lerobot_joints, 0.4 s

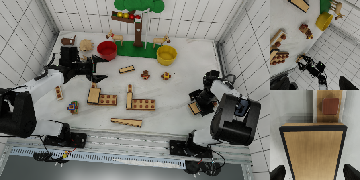R joints -13 84 44 -49 0 51, 216 -354 36, 1 0 -100, -90 -44 -1, 85. L joints -7 77 44 -8 49 -88, 321 133 186, 39 -81 -43, 63 -11 77, 75. Camera -147 -41 847, 48 3 -88, 7 -100 1
{"right_j1.pos": -12.7, "right_j2.pos": 83.6, "right_j3.pos": 44.0, "right_j4.pos": -49.2, "right_j5.pos": 0.2, "right_j6.pos": 51.1, "right_grip.pos": 92, "left_j1.pos": -7.1, "left_j2.pos": 76.8, "left_j3.pos": 44.3, "left_j4.pos": -7.7, "left_j5.pos": 49.2, "left_j6.pos": -88.0, "left_grip.pos": 82}

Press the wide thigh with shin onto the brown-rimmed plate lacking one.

{"right_j1.pos": -12.7, "right_j2.pos": 84.2, "right_j3.pos": 43.0, "right_j4.pos": -48.2, "right_j5.pos": 0.1, "right_j6.pos": 51.1, "right_grip.pos": 93, "left_j1.pos": -7.1, "left_j2.pos": 76.8, "left_j3.pos": 44.3, "left_j4.pos": -7.7, "left_j5.pos": 49.2, "left_j6.pos": -88.0, "left_grip.pos": 82}
